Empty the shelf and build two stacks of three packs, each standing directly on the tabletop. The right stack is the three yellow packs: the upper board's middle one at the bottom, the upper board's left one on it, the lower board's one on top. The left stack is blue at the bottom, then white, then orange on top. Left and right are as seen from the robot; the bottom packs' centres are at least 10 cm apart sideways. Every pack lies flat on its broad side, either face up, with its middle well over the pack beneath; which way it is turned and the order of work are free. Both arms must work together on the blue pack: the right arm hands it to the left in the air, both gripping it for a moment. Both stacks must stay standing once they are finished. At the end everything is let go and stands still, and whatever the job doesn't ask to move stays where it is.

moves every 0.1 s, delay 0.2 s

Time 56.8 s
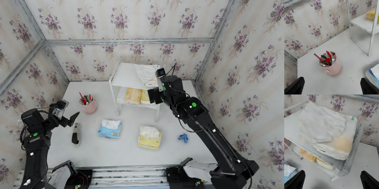C550 R523625365479550584595492529093 L406657358535532588584530456093

R499502500
R499502500
R499502500
R499502500
R499502500
R499502500
R499502500
R493502507499502500500
R487503514499504500500
R486503518500504500500
R487500519501503501500
R490494517502503502500
R490488518504502503500
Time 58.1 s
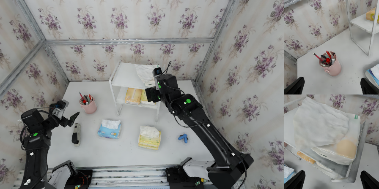C550 R520628369482553583596490527093 L406657358535532588584530455093

R491488519504505503500
R493492520503509502500
R496492522503514502500
R499492523503517502500
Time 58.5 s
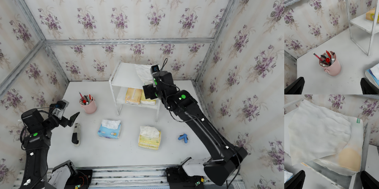C550 R518628374484552584596490524093 L407657358535532588584530455093

R497496520502521502500
R496499517500523503500
R490502513499523503500
R488503511499522504500
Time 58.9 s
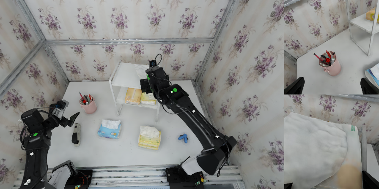C550 R516626382498551586599492507093 L407657358535532588584530455093

R494508506498518506500
R501513501498515507500
R506511498498510505500
R504507498499507503500
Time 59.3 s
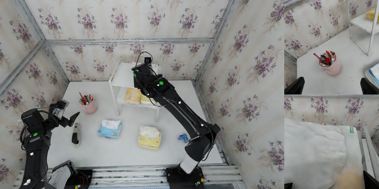C550 R512627386508552585600497492093 L407657358535532588584530455093

R503506498499504501495
R502506499499503499495
R502506499499503498490
R502505499499502498490
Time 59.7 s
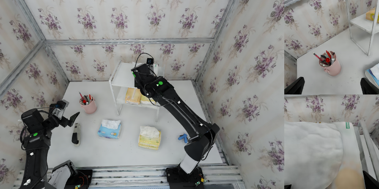C550 R513628386510553584599502487089 L407657358535532588584530455093

R501505499499502498490
R500505499499501498490
R499505499499500498490
R499505500499500498495
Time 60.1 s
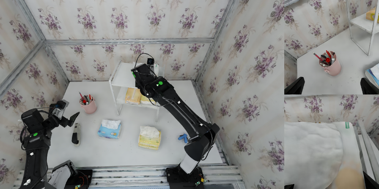C550 R514628385512552584599502485085 L406657358535532588584530456093

R499505500499500499495
R499505500499499499495
R499505500499499499505
R499505500
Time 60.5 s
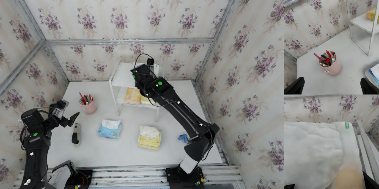C550 R514628385513552585599501484085 L406657358535532588584530456093

R499505500
R499505499
R499505499
R499505499
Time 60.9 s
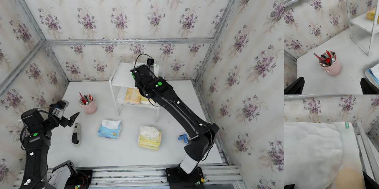C550 R514628386513551585599501484085 L406657358535532588584530456093

R499504499
R499504499
R500504499
R499504499
R499504499
R499504499
R499504499
R499503499
R499503499
R499503500
R499502500
R499502500
R499502499
R499502500
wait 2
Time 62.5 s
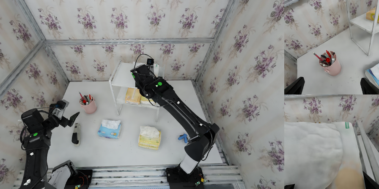C550 R514628386513551585599501484085 L406657358535532588584530456093

hold
R500495499
R501489499499500499500
R500487483498501499500
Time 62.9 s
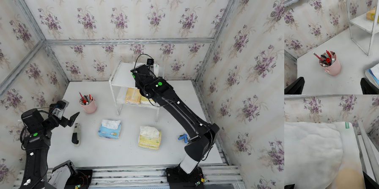C550 R514628386513552585599501485085 L406657358535532588584530456093

R500485468
R496484445
R495480430504501501500
R498478419506495502500
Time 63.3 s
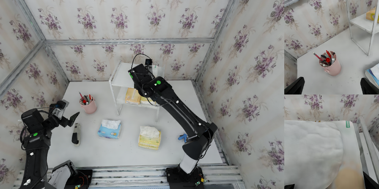C550 R511628381512556582599499486085 L406657358535532588584530456093

R504477418507491503500
R501478427510483506500
R491478437512476509500
R480480467514475514500
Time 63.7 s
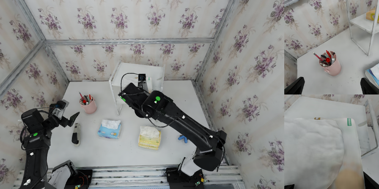C550 R504630350499560580600494505085 L406657358535532588584530456093

R468478494515475518500
R462475513516478522500
R460471517517478523500
R457469517518474524500
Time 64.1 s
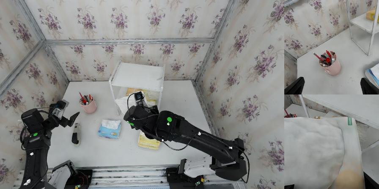C550 R499640339477563574593492535085 L406657358535532588584530456093

R454466518519471525500
R451468518520468526500
R447469518520465526500
R445474517520462525500
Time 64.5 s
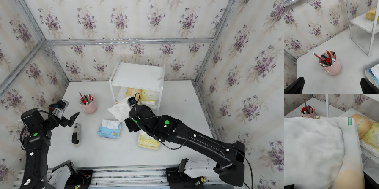C550 R491651341458564565582496557085 L406657358535532588584530456093

R443477518520460524500
R443486518518459522500
R444492518517458521500
R445490521518461522500
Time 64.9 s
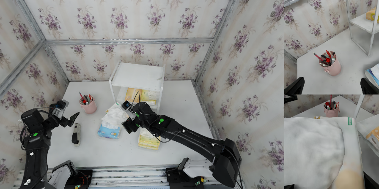C550 R480665343434562542557504582085 L406657358535532588584530456093

R446488524519463524500
R449492527522469525500
R451494531525474527500
R463500526524484524500
